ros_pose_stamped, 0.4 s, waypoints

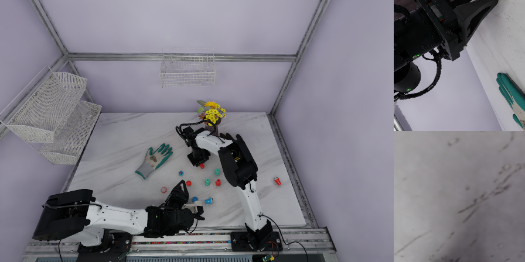R 357 -82 16, 6 -9 -99, 52 -85 11, 31. L 183 5 131, 94 -18 -27, -18 43 -89, 40. Camera -128 -52 866, 64 -1 -77, -1 -100 1
right_pose: {position: {x: 0.3566, y: -0.0822, z: 0.0159}, orientation: {x: 0.960, y: 0.273, z: 0.018, w: 0.054}}
right_gripper: {position: 0.0311}
left_pose: {position: {x: 0.1830, y: 0.0046, z: 0.1312}, orientation: {x: -0.376, y: 0.704, z: -0.379, w: 0.468}}
left_gripper: {position: 0.0398}

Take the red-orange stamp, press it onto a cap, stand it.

right_pose: {position: {x: 0.3556, y: -0.0826, z: 0.0182}, orientation: {x: 0.960, y: 0.274, z: 0.018, w: 0.055}}
right_gripper: {position: 0.0000}
left_pose: {position: {x: 0.1835, y: 0.0080, z: 0.1313}, orientation: {x: -0.378, y: 0.700, z: -0.375, w: 0.476}}
left_gripper: {position: 0.0396}
